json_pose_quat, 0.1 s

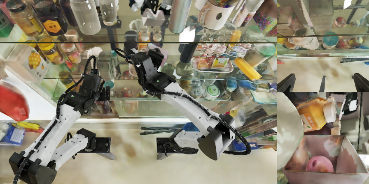R 347 -99 414, 93 -24 -29, 20 -32 93, 61. L 243 182 266, 63 4 -77, -1 -100 -6, 94. Camera -129 -29 951, 47 1 -88, 1 -100 0
{"right": {"position": [0.347, -0.099, 0.414], "rotation": [0.421, 0.693, 0.404, 0.424], "gripper": 0.061}, "left": {"position": [0.243, 0.182, 0.266], "rotation": [0.027, -0.941, 0.014, -0.336], "gripper": 0.094}}

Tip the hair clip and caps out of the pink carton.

{"right": {"position": [0.346, -0.093, 0.424], "rotation": [0.461, 0.668, 0.432, 0.394], "gripper": 0.059}, "left": {"position": [0.265, 0.166, 0.261], "rotation": [0.031, -0.911, -0.022, -0.410]}}
